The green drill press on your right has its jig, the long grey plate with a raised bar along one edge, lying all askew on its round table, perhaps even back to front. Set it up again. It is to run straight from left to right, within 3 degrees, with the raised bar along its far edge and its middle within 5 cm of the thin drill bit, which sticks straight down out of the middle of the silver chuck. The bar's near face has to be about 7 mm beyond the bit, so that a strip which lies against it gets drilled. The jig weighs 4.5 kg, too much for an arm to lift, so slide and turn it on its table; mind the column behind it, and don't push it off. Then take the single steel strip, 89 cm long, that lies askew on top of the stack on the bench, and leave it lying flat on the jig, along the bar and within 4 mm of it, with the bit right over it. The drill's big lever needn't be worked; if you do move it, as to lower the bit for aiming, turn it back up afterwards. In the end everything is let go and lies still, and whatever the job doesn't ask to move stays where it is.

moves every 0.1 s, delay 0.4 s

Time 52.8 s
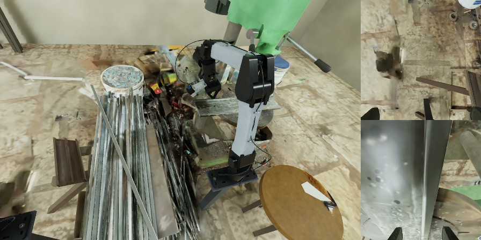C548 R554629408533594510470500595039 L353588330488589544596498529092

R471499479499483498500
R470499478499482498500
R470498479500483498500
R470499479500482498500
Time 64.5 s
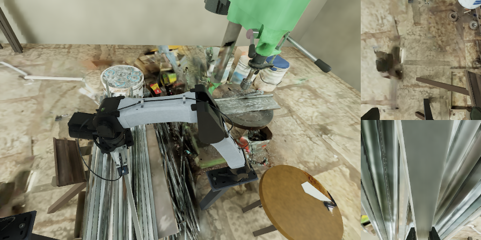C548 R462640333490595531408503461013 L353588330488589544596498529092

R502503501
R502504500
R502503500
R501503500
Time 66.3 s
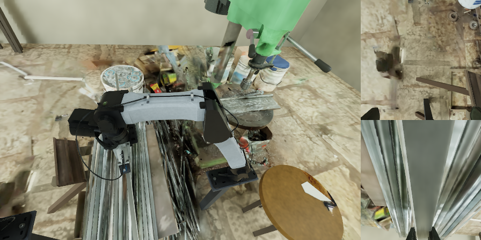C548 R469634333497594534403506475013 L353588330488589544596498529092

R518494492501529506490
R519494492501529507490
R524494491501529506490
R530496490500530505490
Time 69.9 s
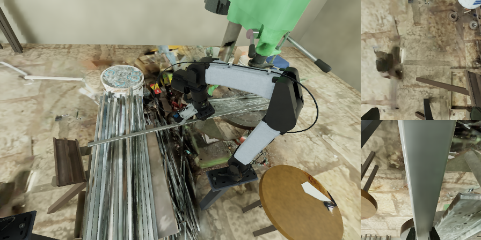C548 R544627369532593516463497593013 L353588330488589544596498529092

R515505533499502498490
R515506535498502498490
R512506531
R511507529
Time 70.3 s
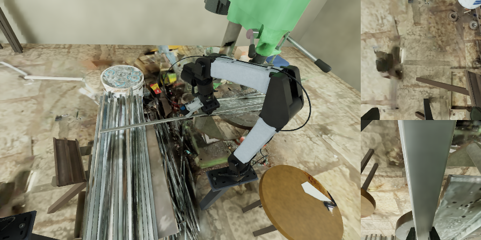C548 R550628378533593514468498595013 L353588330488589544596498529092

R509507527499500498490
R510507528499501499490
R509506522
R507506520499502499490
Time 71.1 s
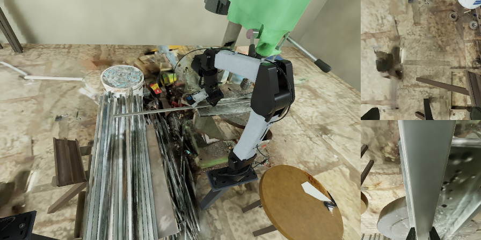C548 R557629391534593512471498596013 L353588330488589544596498529092

R505507516499503499490
R505507516
R504507513
R503506510
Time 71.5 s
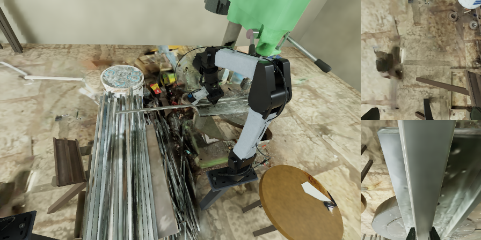C548 R558629395534593511473498596013 L353588330488589544596498529092

R502506508
R502506508
R502506508
R502506508
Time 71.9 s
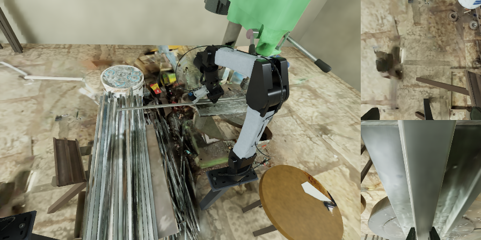C548 R558629397534593511474499597013 L353588330488589544596498529092

R502505506
R502502504
R501500502
hold
hold
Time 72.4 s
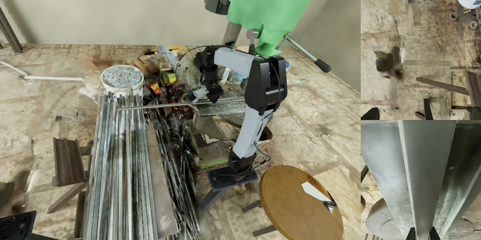C548 R559631399535593509475500597013 L353588330488589544596498529092

hold
R500504500
R500508500
R500511499
R502515496
R502517496497501498490
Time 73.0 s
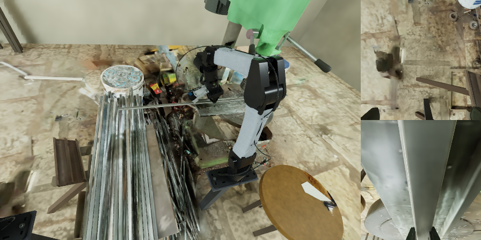C548 R559631400535593510475499597013 L353588330488589544596498529092

R503518495496500498490
R503515494496500498490
R503514494495500498490
R503513496496501498490
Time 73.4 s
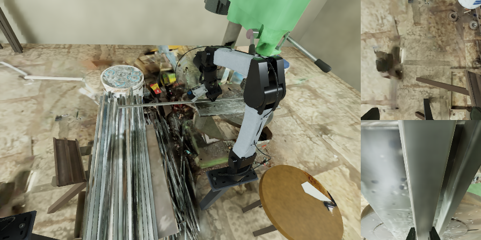C548 R558632402534593513475495597013 L353588330488589544596498529092

R503512496496500498490
R503510496497500499490
R502508496
R502508495
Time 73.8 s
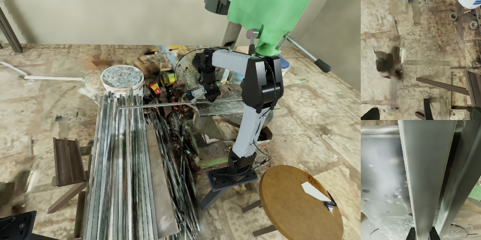C548 R558635403534593512475497597013 L353588330488589544596498529092

R502509494497500499490
R502509494
R503509493497500499490
R503508492497500499490
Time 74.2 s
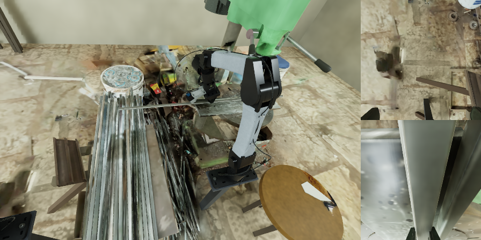C548 R558636404534593512475497597013 L353588330488589544596498529092

R503508492497500499490
R503508491496500499490
R504508491496500499490
R503506492497500499490
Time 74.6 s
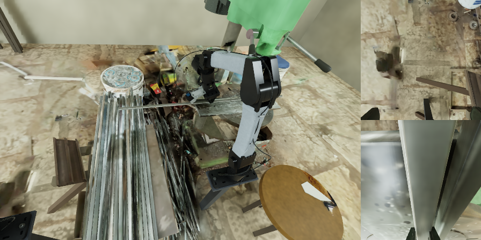C548 R557636405534593513475496597013 L353588330488589544596498529092

R502504494
R501502497
hold
hold
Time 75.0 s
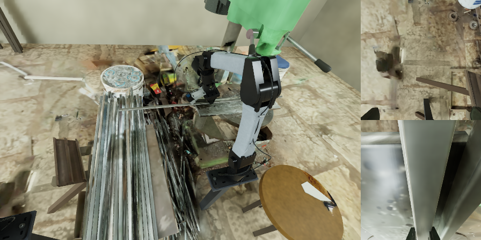C548 R558638403535593511475498597013 L353588330488589544596498529092

hold
hold
R499500500
R499501500500500502490
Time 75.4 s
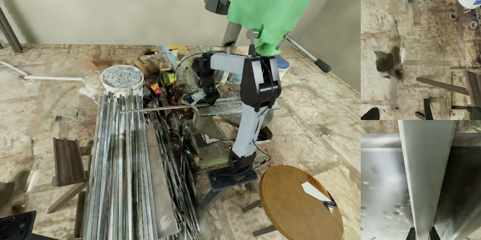C548 R558638402535593510475500597013 L353588330488589544596498529092

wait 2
R499499500500500502514
R498499500500500502511
R499499500500501501508
R498499500
R498499500
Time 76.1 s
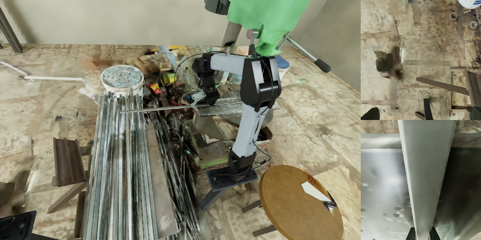C548 R559639402535593509475500597015 L353588330488589544596498529092

R498499500
R498497500
R498494501501500499500
R498489502
R498485502
R497479504
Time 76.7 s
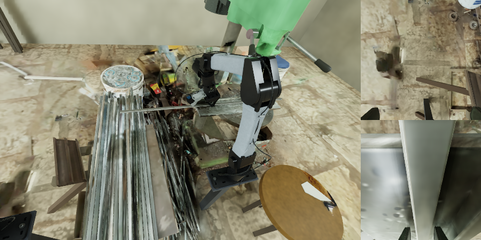C548 R559639402535593509475500597024 L353588330488589544596498529092

R497475505
R497473505503500500500
R497473505504500500500
R497479504504500500506
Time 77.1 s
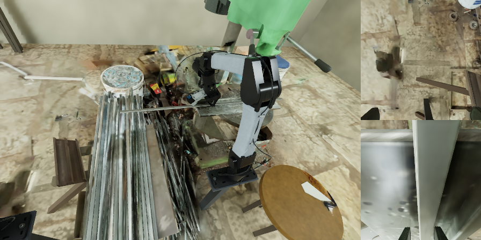C548 R559637402535593508475501597024 L353588330488589544596498529092

R497484504504500500506
R497488505503500500525
R496490508503500500523
R496492510503500500533
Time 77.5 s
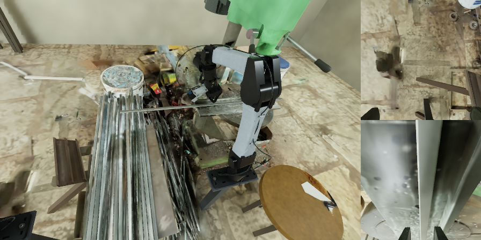C548 R559631402535593508475501597026 L353588330488589544596498529092

R496495510502500499523
R497500507500500499510
R498505505
R499513503
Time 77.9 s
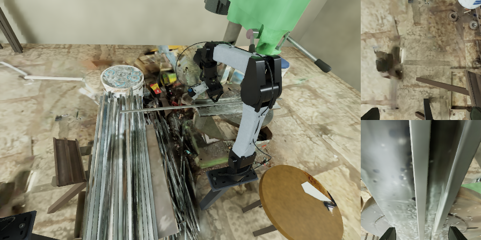C548 R558628403534593510475499597058 L353588330488589544596498529092

R499518503
R500523501498500498500
R501526498496500497500
R502524497496500497500
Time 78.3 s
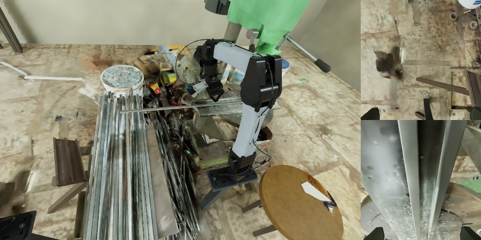C548 R557627405534593511475497597074 L353588330488589544596498529092

R502521497496500497500
R502520497496500497500
R502520497496500497500
R502520497496500497500
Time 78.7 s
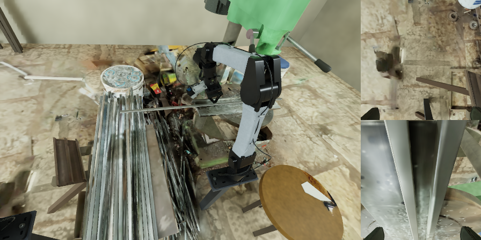C548 R557631406533593513475496597074 L353588330488589544596498529092

R502519497496500497500
R502517497496500497500
R502516497497500497500
R502514497497500497500
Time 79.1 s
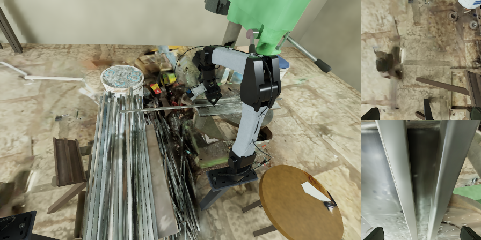C548 R557633406533593513475496597074 L353588330488589544596498529092

R502513497496500497500
R502511497497500497500
R502511497497500497500
R502509498497500498500
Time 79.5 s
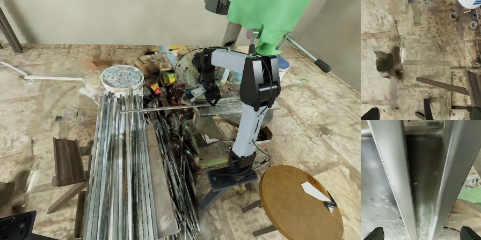C548 R557635406533593513475496597074 L353588330488589544596498529092

R501506499
R500502500
hold
hold
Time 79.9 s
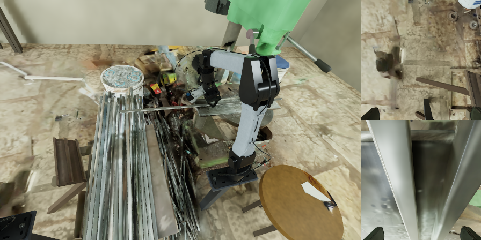C548 R557638405534593510475499597074 L353588330488589544596498529092

hold
R500502500
R500504500
R500504500
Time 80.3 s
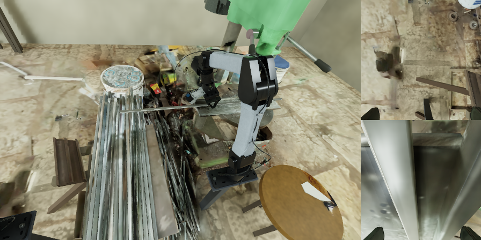C548 R558638405535593510475500597074 L353588330488589544596498529092

R500503499
hold
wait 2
R499501501500500500490
R499501503500500500490
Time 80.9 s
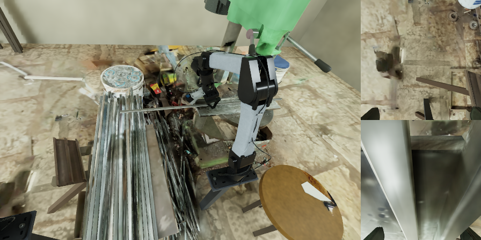C548 R558639405535593510475500597074 L353588330488589544596498529092

R499501504500500500483
R498500506500500500487
R496500507501500500483
R496501508500500501488
R496501506500501501486
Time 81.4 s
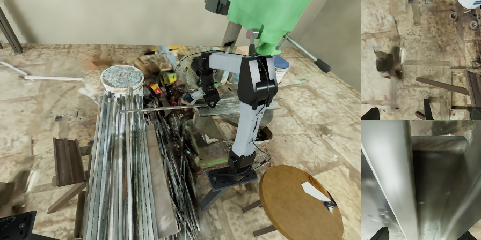C548 R558639405536593509475500597058 L353588330488589544596498529092

R496501506499501501491
R496501504499501502491
R497501503499501502494
R497501502499501502492
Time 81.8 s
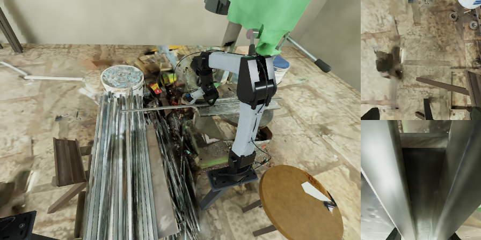C548 R558639407536592511474498597038 L353588330488589544596498529092

R497501501499501502495
R497501500
R497501500
R497501500
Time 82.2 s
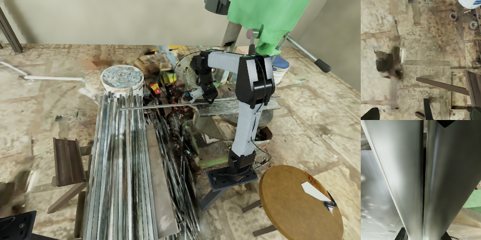C548 R557639408537592512475498597029 L353588330488589544596498529092

R498501501499500501506
hold
hold
hold
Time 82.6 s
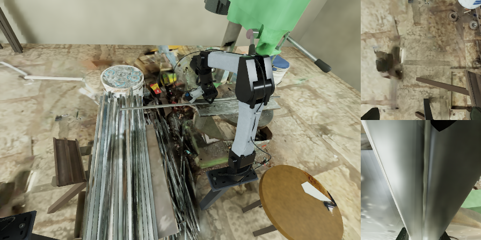C548 R557639408537592511475498597028 L353588330488589544596498529092

hold
hold
R499501500500500502522
R499501499500500501522
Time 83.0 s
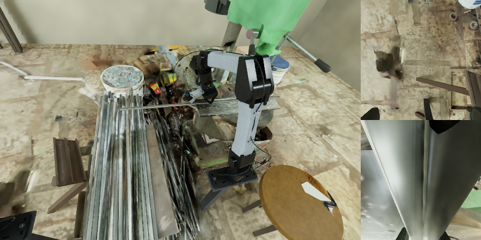C548 R557639408537592511475499597028 L353588330488589544596498529092

R500500498500500501512
R501500498
R501500498
R501500498
R501499498499500500511
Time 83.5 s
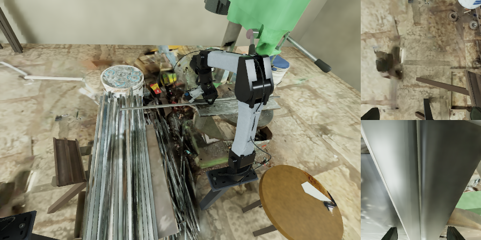C548 R557639409536593511475499597049 L353588330488589544596498529092

R501497498499500500511
R501493498500500500505
R501489499
R501481499
R501473502
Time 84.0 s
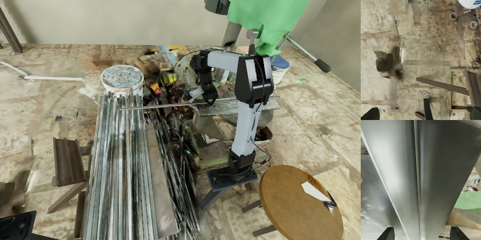C548 R556639409535593511475499597059 L353588330488589544596498529092

R500462508505500499500
R500456511506500499500
R502455508507500499500
R502457505507500499500
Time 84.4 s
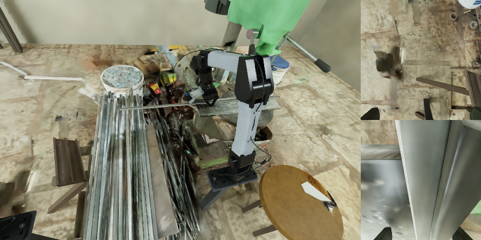C548 R556639406534594506475503597059 L353588330488589544596498529092

R503462502506500499500
R503464502507500499500
R503471503508500499500
R503475504508500499500
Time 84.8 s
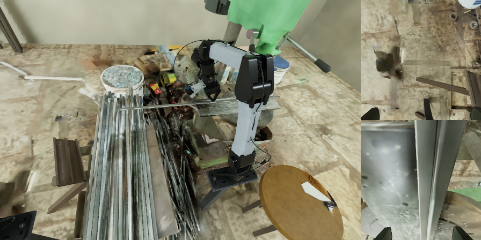C548 R556628406535594504475505597059 L353588330488589544596498529092

R502477505508499499500
R502477505508499499500
R502477505509499499500
R502477505508499499500
